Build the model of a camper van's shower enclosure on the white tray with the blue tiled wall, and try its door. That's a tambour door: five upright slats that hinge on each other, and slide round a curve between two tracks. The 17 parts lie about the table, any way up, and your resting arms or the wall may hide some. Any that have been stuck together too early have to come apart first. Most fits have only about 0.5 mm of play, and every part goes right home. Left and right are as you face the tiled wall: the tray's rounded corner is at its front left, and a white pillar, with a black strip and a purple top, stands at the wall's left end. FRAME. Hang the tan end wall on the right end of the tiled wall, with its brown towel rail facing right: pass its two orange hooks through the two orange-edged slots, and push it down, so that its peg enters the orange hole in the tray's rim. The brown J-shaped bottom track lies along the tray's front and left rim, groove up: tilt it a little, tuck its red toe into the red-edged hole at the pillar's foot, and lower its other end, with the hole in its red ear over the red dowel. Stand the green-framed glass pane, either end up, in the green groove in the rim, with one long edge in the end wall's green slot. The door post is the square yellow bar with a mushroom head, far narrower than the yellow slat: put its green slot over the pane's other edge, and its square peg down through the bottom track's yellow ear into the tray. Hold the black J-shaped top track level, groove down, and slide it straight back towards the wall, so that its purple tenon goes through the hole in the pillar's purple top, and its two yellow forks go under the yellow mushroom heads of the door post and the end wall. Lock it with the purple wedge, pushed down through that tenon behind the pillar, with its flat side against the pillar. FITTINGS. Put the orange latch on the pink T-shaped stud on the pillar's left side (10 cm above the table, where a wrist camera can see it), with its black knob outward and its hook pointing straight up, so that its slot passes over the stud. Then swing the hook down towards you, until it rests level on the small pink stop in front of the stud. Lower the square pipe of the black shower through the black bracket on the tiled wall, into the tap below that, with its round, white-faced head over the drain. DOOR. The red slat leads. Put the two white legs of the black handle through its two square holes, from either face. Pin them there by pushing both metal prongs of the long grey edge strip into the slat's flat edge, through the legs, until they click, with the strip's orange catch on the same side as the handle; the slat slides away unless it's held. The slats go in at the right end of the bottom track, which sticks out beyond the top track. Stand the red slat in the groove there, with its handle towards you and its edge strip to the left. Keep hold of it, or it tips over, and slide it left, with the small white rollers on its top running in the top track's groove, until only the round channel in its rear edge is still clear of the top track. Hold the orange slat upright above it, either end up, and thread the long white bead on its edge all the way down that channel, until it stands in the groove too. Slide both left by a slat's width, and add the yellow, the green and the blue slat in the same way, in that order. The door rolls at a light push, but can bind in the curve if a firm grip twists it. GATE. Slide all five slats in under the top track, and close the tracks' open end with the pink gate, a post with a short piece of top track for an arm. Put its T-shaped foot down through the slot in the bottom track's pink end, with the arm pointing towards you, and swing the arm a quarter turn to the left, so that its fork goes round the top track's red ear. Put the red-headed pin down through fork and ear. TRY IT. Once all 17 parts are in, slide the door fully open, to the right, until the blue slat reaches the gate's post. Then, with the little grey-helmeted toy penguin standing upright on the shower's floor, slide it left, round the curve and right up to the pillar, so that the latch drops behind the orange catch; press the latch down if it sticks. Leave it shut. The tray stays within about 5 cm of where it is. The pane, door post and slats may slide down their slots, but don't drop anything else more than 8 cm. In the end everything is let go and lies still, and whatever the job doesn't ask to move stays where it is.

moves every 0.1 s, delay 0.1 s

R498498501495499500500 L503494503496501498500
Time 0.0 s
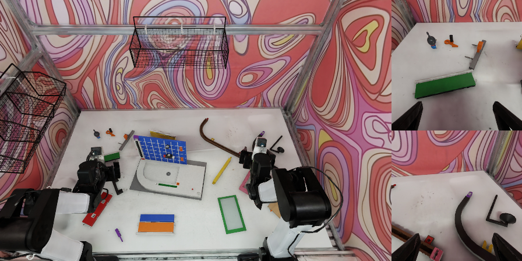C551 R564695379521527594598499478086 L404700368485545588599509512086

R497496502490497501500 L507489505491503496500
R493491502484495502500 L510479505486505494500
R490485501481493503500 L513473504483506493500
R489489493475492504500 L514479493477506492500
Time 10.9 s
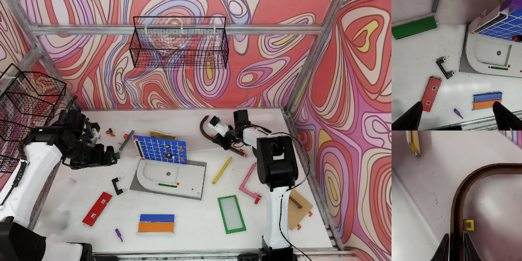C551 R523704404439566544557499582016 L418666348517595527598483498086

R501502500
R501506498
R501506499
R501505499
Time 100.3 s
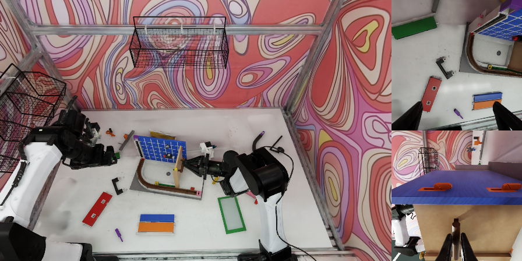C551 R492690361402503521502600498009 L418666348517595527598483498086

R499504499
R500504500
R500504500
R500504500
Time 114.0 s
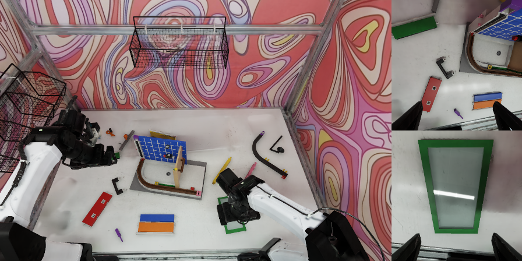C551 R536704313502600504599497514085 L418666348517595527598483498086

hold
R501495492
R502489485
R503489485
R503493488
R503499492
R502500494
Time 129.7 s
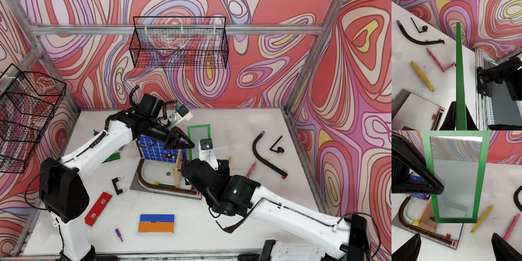C551 R506655339489552585599502511085 L496653358589545489514450415004

R527506506486498493500 L462499508515501498497
R533503506483497494500 L451497508518501498497
R523499502485495496500 L461490501517502498497
R525501498483494497500 L463485497520504497497
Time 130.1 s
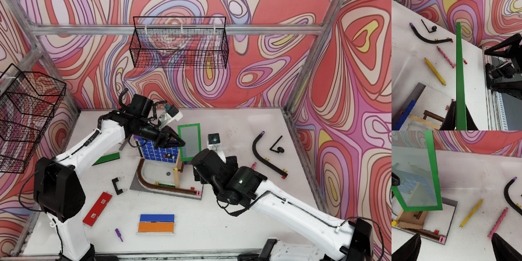C551 R517657343496564576600496508085 L483655364589546497516463409004

R529502495481493498500 L462486494522505497497
R524501496484494499500 L469490493517504497497
R526502495483495501500 L464492496518503498497
R527504494481495502500 L463493496519504499497
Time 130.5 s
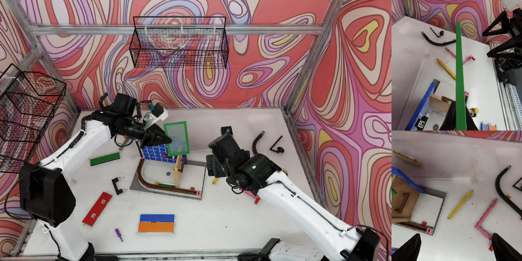C551 R527658344498576565600496508085 L473654364589546504515480403004

R521501496484496503500 L471493493515504499497
R523502496484497505500 L467497493517504500497
R525504495482497506500 L465502490519505501497
R521503496486498506500 L471502490515504501497
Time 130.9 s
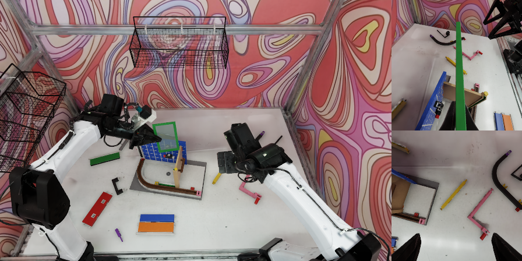C551 R538660346499585552600499504085 L462656365588546510513496401004

R519501496487498508500 L477512488512506501497
R517501494487497509500 L485522484509509502497
R519499496488499510500 L488528481506509502497
R521499497489500511500 L491533481503510502497
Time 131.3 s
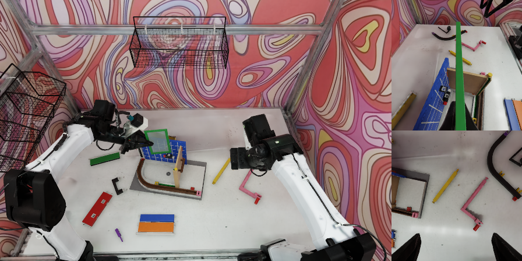C551 R547661347497591541600504498085 L458663363587548508507505400004

R519499495489500513500 L495537481501510502497
R518498496490500513500 L498539481499510503497
R508496496494498511500 L498545480497510503497
R497495495497496508500 L498545480497510504497
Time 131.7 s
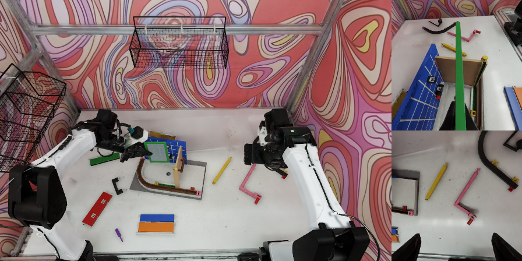C551 R555663348492594533599511492085 L457674359586550501498507400004

R492494495499495506500 L498542480497509504497
R492493497500496505500 L498531484497507503497
R493493498501497505500 L500526485498506503497
R494493499501497505500 L501523486498505502497
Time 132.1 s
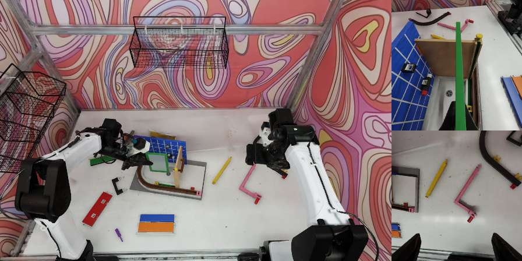C551 R554662347489594531599514494085 L457682357585552496491507401004

R495494499501498504500 L502524484497505502497
R497495499 L501523486496504502497
R499498499 L501520488497504502497
L501517488497503502497
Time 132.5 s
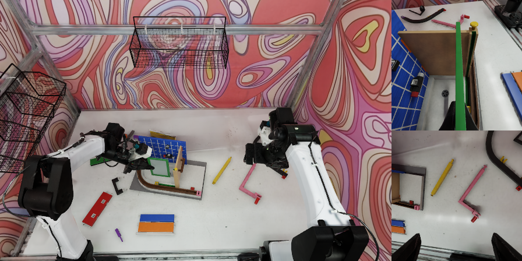C551 R553661347485594532599517497085 L458687355585553493488507401004

L500516488496503502497
L500516487496503502497
L500516488496502502497
L499515487495502502497
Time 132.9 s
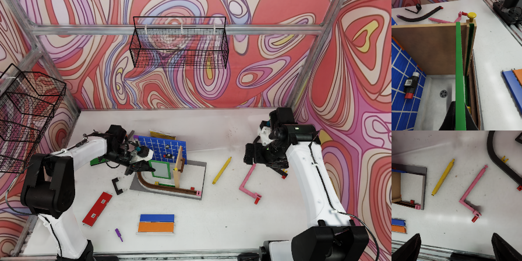C551 R553661347485594532598517497085 L458690354584553492486507401004

L499511488495502501497
L499509490495501501497
L498507490495501501497
L498506490495501501497
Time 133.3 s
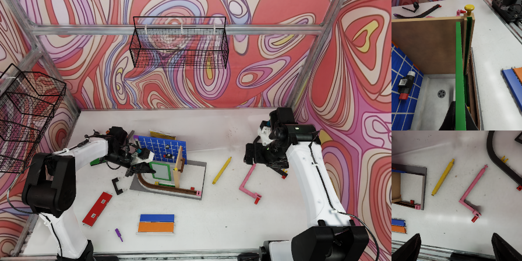C551 R553661347485594532598517497085 L459691354584553491485508401004

L498506490495501501497
L499506490495501501497
L499505491495500501497
L499504492496500501497
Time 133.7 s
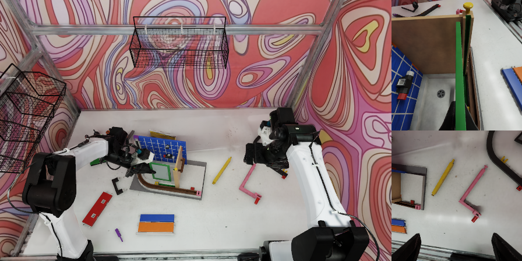C551 R553661347485594532598517497085 L458692353584553490484506401004

L499502495
L500501497
hold
hold
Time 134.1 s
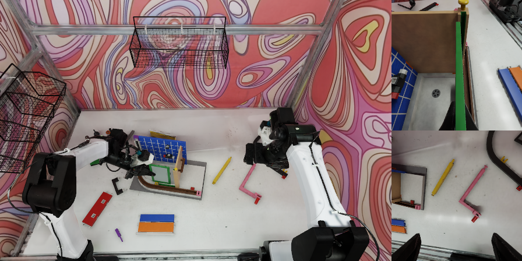C551 R553661347485594532598517496085 L458692351584553489484504401004

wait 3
L502498499
L504497497
L506496496502499500497
L505496496
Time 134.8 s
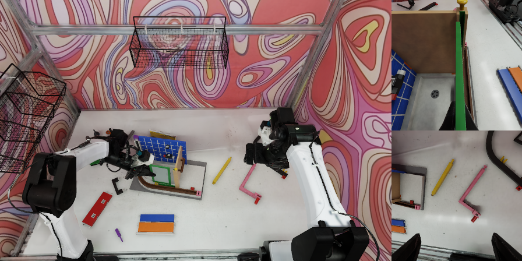C551 R553661347485594532599517496085 L459692351584553488484504401004

L503496498
L500496502
L500496503
L500496502
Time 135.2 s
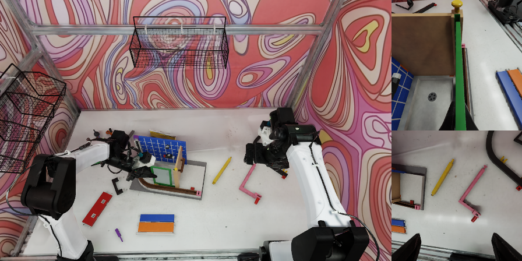C551 R553661347485594532599517496085 L460693350584553488484503401004

L499496502
L499496501
L500496502
L500496501
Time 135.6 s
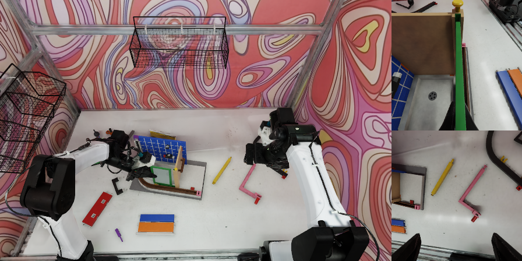C551 R553661346485594532599517496085 L460692350583554489485504401004

L500497501
L501498501
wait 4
L504499500
L508498500500501498497
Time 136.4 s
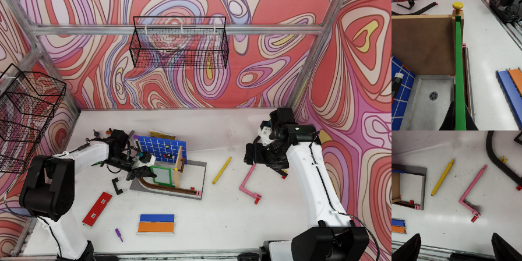C551 R553661347485594532599517496085 L460692350583554490485505401004

L508498499
L506498499
L504497498
L503496498
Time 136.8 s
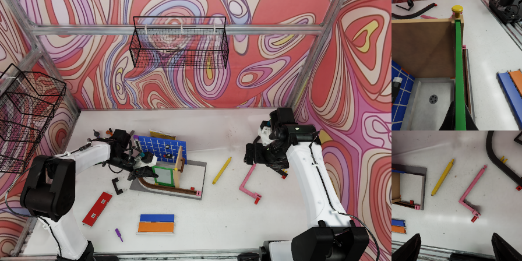C551 R553661347485594532599517496085 L461692350584554489484505401004

L503497496
L503499495
L503502495
L504503497498500497497
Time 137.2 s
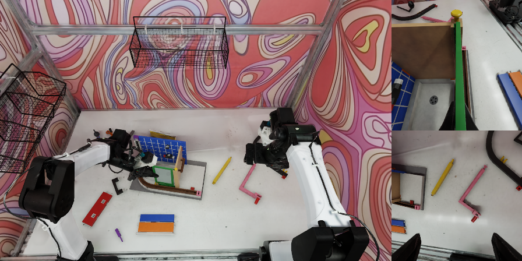C551 R553661347485594532599517496085 L462691349584554490485505401004

L504502499499500497497
L505500500499501497497
L507502501498501496497
L509503501498501494497
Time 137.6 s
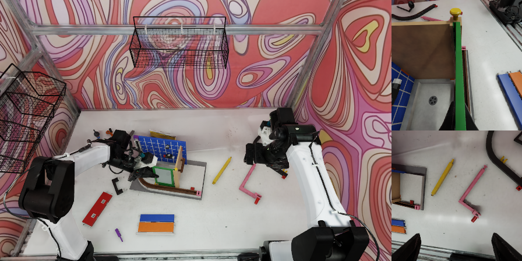C551 R553661347485594532599517496085 L462691349584554490485506401004

L509503501498501494497
L509503501498501494497
L508503500497501495497
L508503500497501495497
L508503500497501495497
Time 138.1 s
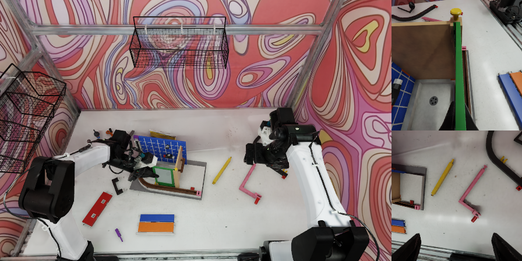C551 R553661347485594532599517496085 L462692349584553490485506401004

L508503500497501495497
L508502500498501495497
L507501500499500496497
L507501500498500496497
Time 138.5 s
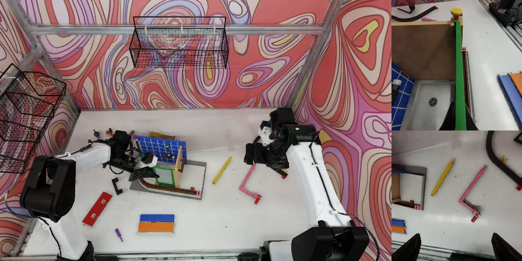C551 R553661347485594532599517496085 L462692350585552490485506401004

L507501500498501497497
L506501500498501498497
L506501500
L506501500
L506501500498501498497
L506500500499501497497
L506500501
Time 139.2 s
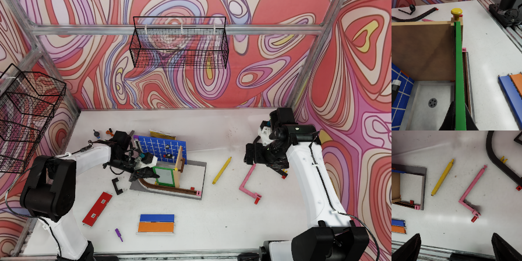C551 R553661347485594532599517496085 L462692349586551490485505401004

L506500501
L506500501
L506500501
L506500500
L502499501499501500497
L499498501499501502497
L498498501
L495498502500500503497
L492499502500500503497
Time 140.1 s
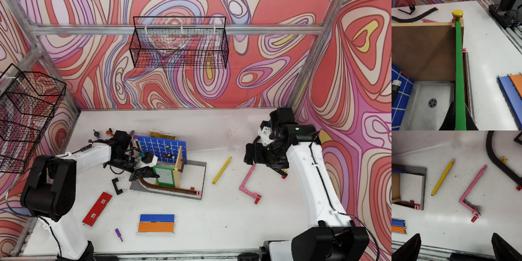C551 R553661347485594532599517496085 L462692350585551489485504401004

L490500503501500504497
L488499504501500504497
L489501503501500504497
L490502503501500504497
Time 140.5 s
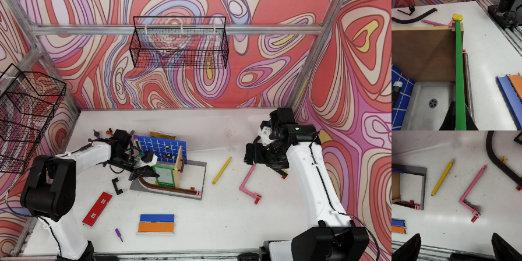C551 R553661347485594532599517496085 L462690350585551489484505401004

L490504502501499504497
L491504503501499504497
L491504503501499504497
L491504503501499504497
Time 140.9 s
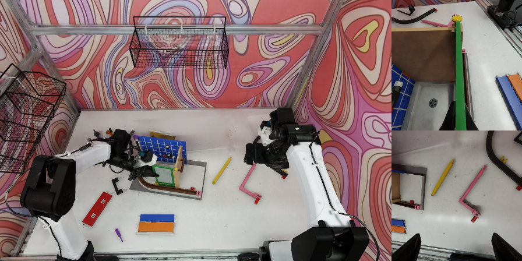C551 R553661347485594532599517496085 L462691350585552489484504401004

L492503503501500503497
L495502502
L498501501
L499502499
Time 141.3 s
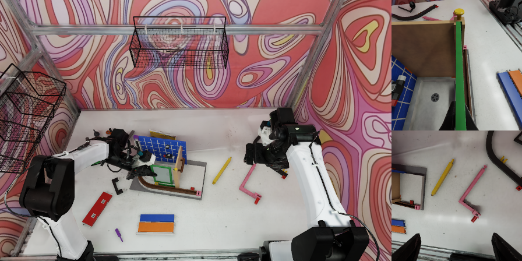C551 R553661347485594532599517496085 L460691350584554490484506401004

L500503499
L500502500
hold
hold
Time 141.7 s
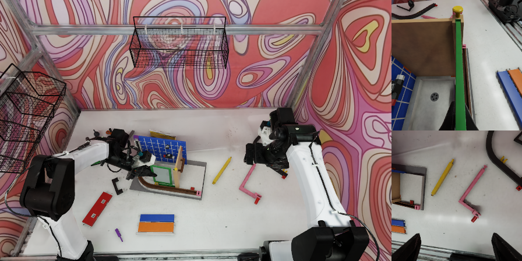C551 R553661347485594532599517496085 L460691350583554489484505401004

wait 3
L505500499
L509500497
L509500497
L508501496
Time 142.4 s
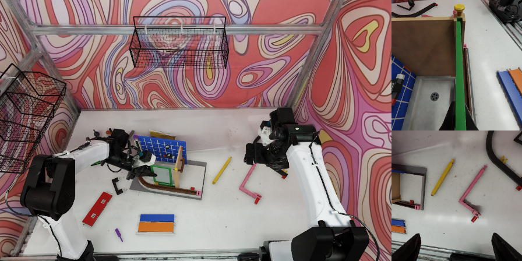C551 R553661347485594532599517496085 L461691351584554490484505401004

L506500493
L504500491
L504498492
L504495493499501499497
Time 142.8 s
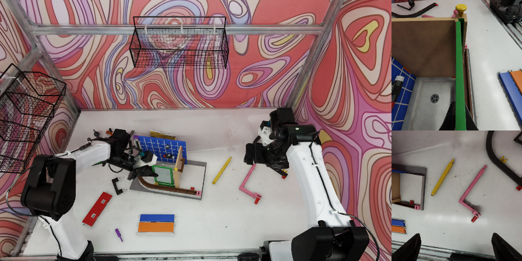C551 R553661347485594532599517496085 L461692350584554489485504401004

L505495496
L505495498
L506497498
L506498498
L506500495
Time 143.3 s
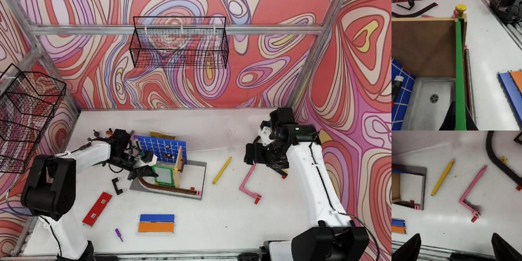C551 R553661347485594532599517496085 L461692350584554489485504401004

L505500493
L505499492
L505497491
L505495492
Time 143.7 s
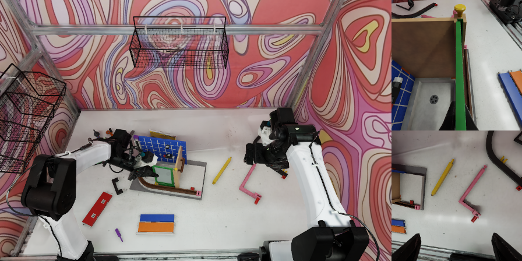C551 R553661347485594532599517496085 L462692350583554489484504401004

L505493494
L506495496500500498497
L508497497
L508498497
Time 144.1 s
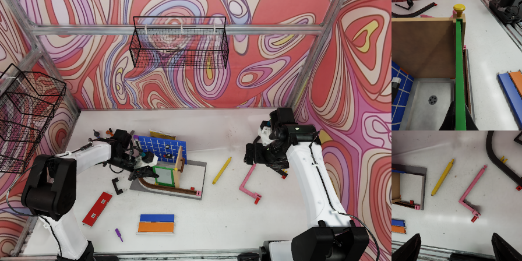C551 R553661347485594532599517496085 L462692350584554489485504401004

L507499497500500496497
L506501497499500495497
L506500496499500495497
L506500496498500495497
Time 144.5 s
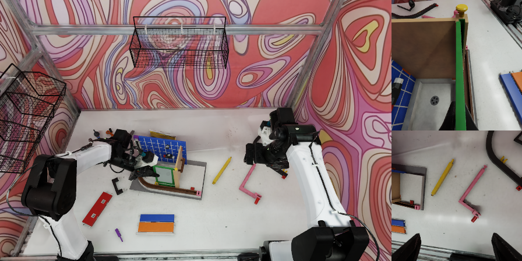C551 R553661347485594532599517496085 L462692351584553490485505401004

L506500495498500496497
L506500495498500496497
L506500495498501496497
L506500495498501496497
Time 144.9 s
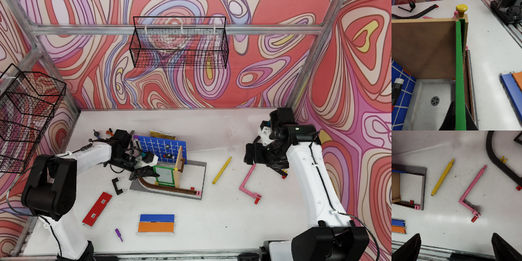C551 R553661347485594532599517496085 L462693351585552490485506401004

L505499496498500497497
L505499496498500497497
L504499496
L503499497
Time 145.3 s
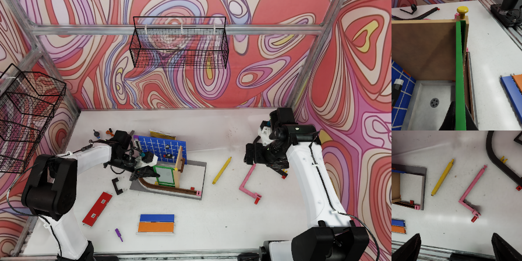C551 R553661347485594532599517496085 L463693351586550490486505401004

L503499497
L503499497
L503499497
L503499497
L503499496
L503499496
L503499497
L503499496
L501499496500502501497
L499498496500502502497
L497498497500501503497
L494497498501501504497
L493497498501500505497
L490497499501500505497
L487497500501500505497
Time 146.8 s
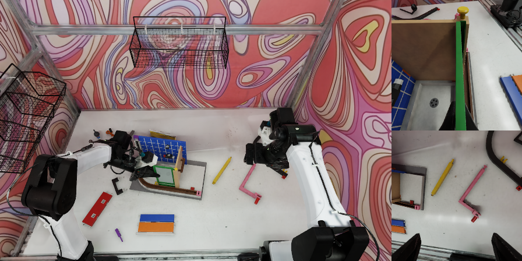C551 R553661347485594532599517496085 L463693350586550490486504401004

L488497500501501505497
L489497501502501505497
L490497504503500505497
L491497505504500504497
